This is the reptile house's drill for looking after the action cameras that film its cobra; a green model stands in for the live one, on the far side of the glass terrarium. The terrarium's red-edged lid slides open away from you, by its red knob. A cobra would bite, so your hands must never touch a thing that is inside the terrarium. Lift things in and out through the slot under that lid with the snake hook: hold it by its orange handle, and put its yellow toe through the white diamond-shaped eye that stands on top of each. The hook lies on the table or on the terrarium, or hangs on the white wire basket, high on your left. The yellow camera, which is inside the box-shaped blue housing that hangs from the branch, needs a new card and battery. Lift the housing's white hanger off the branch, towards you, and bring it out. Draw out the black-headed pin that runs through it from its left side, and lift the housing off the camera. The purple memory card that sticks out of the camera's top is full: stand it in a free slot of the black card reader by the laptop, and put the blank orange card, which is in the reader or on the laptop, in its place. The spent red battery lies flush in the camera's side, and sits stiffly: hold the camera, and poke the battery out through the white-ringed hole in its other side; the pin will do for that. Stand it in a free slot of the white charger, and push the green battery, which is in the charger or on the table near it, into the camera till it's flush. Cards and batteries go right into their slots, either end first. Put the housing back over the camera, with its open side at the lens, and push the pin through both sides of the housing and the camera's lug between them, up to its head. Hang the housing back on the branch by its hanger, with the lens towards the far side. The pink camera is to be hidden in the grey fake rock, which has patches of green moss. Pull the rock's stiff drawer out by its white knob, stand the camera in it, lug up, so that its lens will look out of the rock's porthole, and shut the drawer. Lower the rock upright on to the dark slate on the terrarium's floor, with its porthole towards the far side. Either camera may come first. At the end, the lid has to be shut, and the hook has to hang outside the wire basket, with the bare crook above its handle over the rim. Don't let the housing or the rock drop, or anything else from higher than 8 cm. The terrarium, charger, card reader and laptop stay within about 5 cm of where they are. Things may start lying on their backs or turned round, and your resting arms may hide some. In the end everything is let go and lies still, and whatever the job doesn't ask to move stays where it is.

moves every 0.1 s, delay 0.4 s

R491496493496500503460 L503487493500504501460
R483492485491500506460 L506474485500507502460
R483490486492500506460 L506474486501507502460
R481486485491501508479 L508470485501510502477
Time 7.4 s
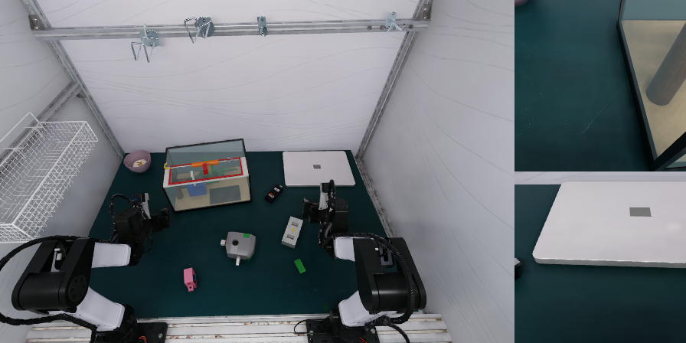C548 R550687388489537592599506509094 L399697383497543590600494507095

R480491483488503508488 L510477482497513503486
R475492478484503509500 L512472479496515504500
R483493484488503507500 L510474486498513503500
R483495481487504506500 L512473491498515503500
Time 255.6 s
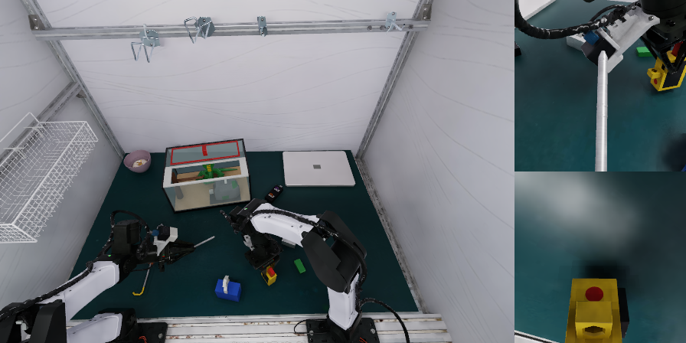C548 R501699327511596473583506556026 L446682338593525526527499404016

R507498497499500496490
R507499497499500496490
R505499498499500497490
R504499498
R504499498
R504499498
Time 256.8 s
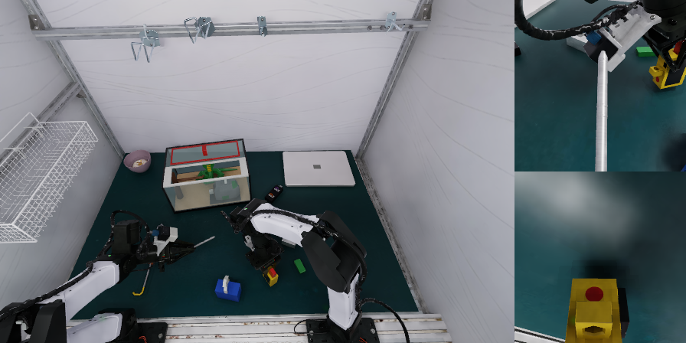C548 R503699326513595472583505556026 L446682338593525526527499404016

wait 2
R500503500
R500506500
R500509500
R500512500
R499510501
R497507502
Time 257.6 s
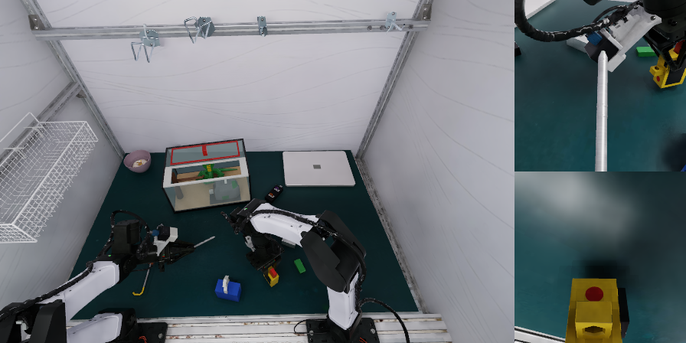C548 R503699326514595471583504555026 L446682338593525526527499404016

R496504503502500502538
R497503503502500502538
R497503502501500501532
R497503502
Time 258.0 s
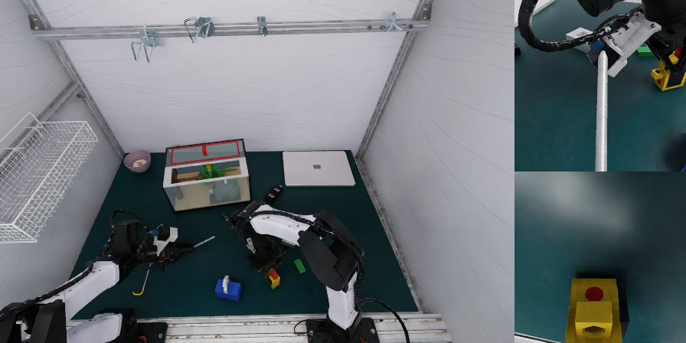C548 R504702325516594470583504555026 L446682338593525526527499404016

R497503502
R497503502
R497502502
R496491504
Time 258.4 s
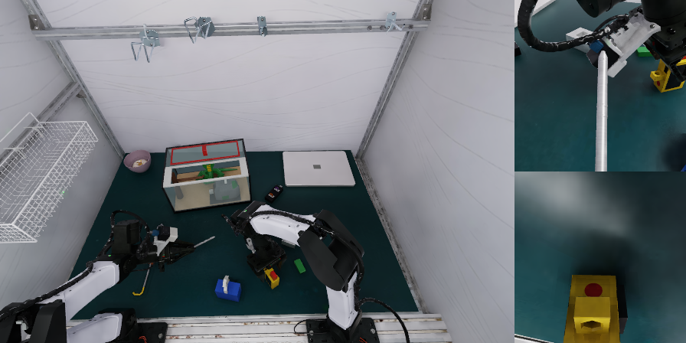C548 R504702325515594470583504555063 L446682338593525526527499404016

R496479505
R495468506
R497460505
R501460501502499501500
R505461498504500502500
R507467495508500504500
R506470494511500507500
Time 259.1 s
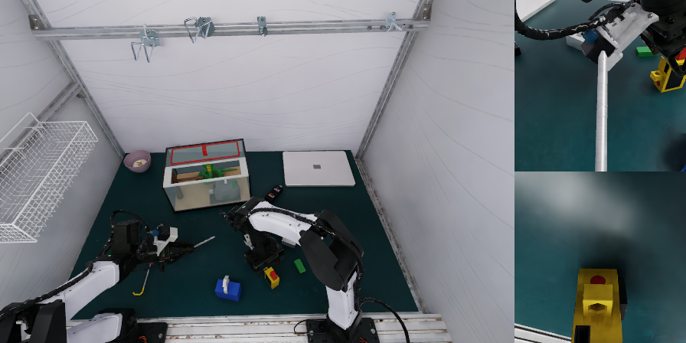C548 R502698327514595471583504555063 L446682338593525526527499404016

R505475494513500508482
R506481493513500508482
R503485494514499508490
R501486497515499509500
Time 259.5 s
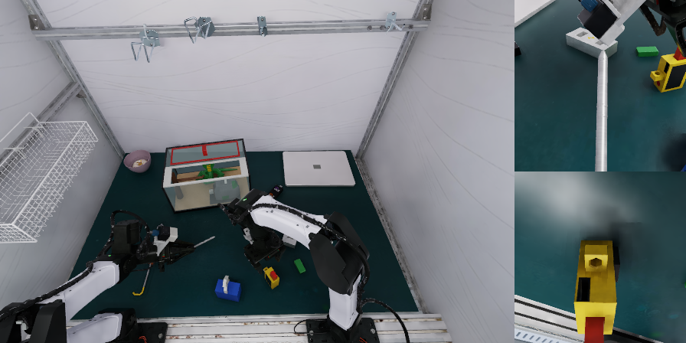C548 R502690327514595473583504555063 L446682338593525526527499404016

R499485498516500510500
R499485499516500511500
R497488501513500509500
R496492504509500507500
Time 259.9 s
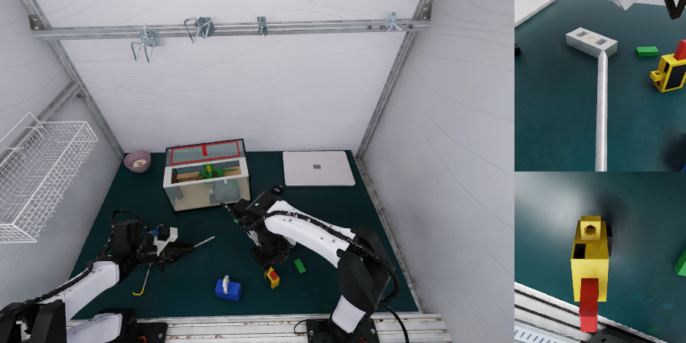C548 R505682324507599485583502555046 L446682338593525526527499404016

R494496506506500505500
R495498505504500504500
R495498504504500503500
R496498503503500503500
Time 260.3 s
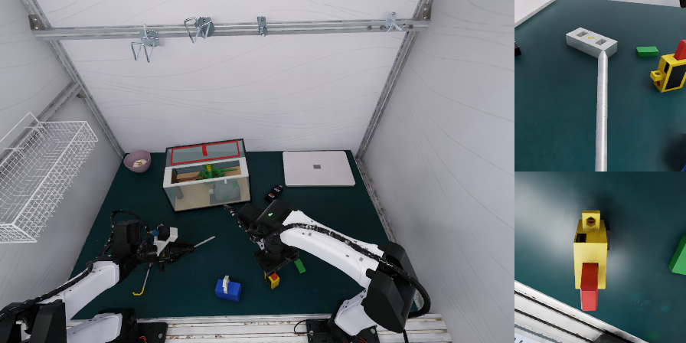C548 R507679322500600496583502556046 L446682338593525526527499404016

R496498503503500503500
R496498503503500503500
R496498503503500503500
R496498503503499503500
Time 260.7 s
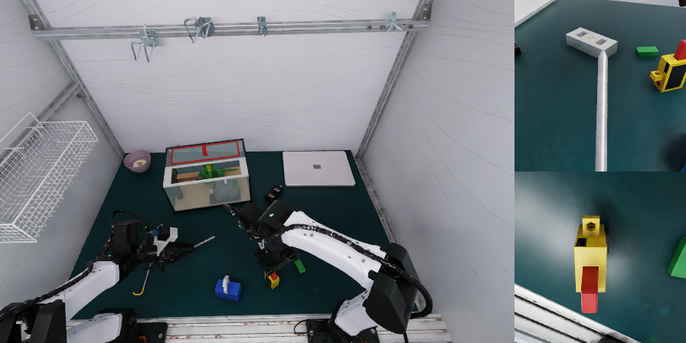C548 R506678323499600498583502556046 L446682338593525526527499404016

R496498503503499503500
R496498503503499503500
R496498503503499503500
R496498503503499503500
R496498503503499503500
R497498502503499502500
R498498501
R499498500
R500498500
R500498500
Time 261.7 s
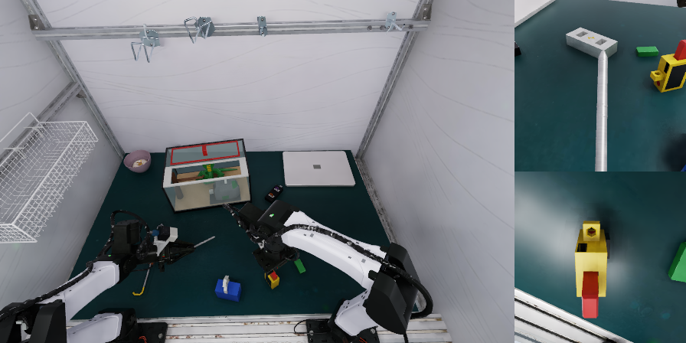C548 R506678323498600500583502555046 L446682338593525526527499404016

R500497500
R500498500
R499498500
R499498500
R499498500
R500498500
R500507498
R500518497500501501500
R500524496
R498523499
R495513501502501503500
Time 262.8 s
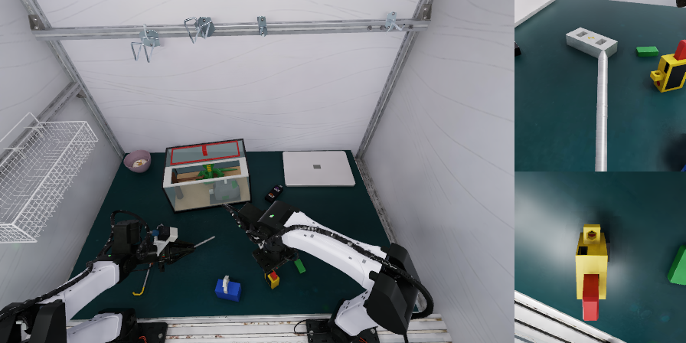C548 R505678323498600501583501556046 L446682338593525526527499404016

R494510503502501504500
R494509503502500504500
R496510502501500503500
R496506501
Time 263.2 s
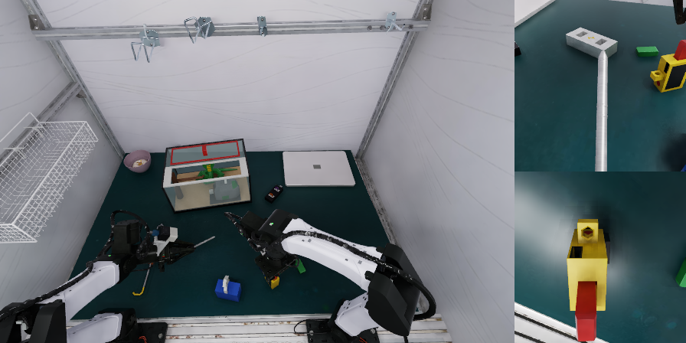C548 R507686322500600499583501556046 L446682338593525526527499404016

R496505501
R496506501
R498508500
R498509500
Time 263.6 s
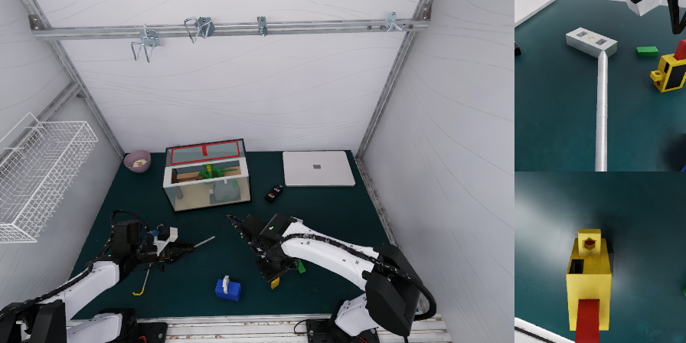C548 R507689322498600500583501556046 L446682338593525526527499404016

R497507500
R497504501
R497501501
R498501500
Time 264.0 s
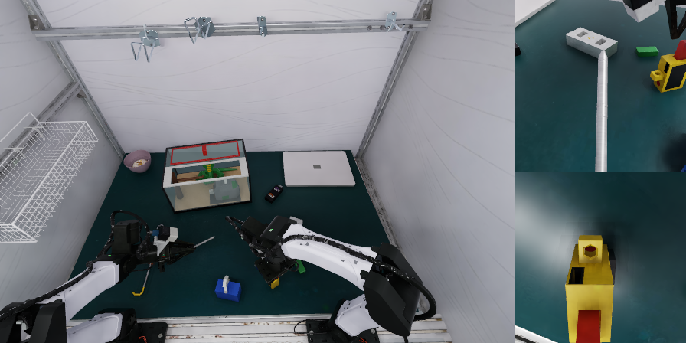C548 R506691322498600501583501556046 L446682338593525526527499404016

R498501500
hold
hold
hold
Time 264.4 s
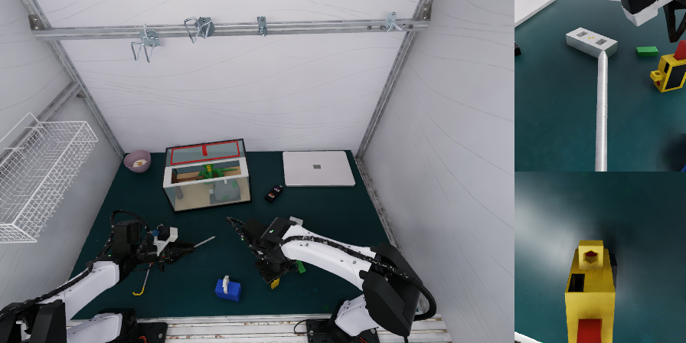C548 R506693322497600502583502556046 L446682338593525526527499404016

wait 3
R500501499500500500493
R500501499500500500493
R500501499500500499486
R500501499500500499486
R500501499500500499486
R500501500499501500486
R500501500499501500486
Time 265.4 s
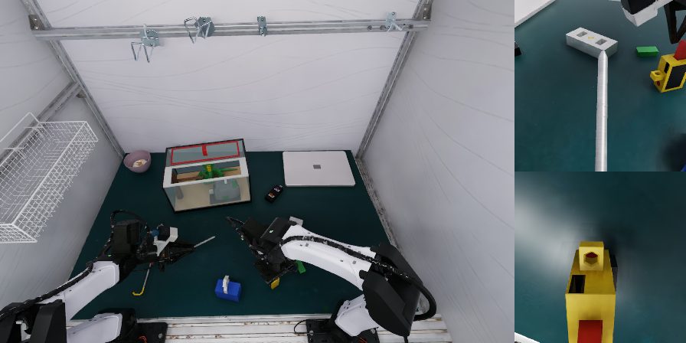C548 R506693322497600502583502556038 L446682338593525526527498404016

R500501500499501500489
R500501500500500500491
R500501500500500500492
R500501500500500499495
